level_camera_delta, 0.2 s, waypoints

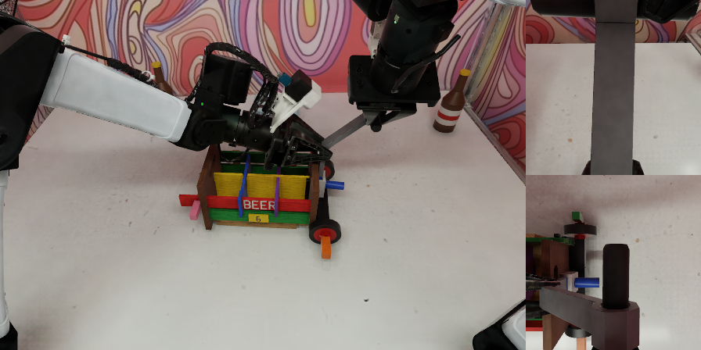R 154 276 416, 4 91 40, 100 0 -10, 13. L 89 354 444, 96 27 -9, -9 -1 -100, 20. Camera 495, -2 68 74, 100 3 0

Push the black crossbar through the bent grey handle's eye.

R500500500500500500487 L500500500500500500480
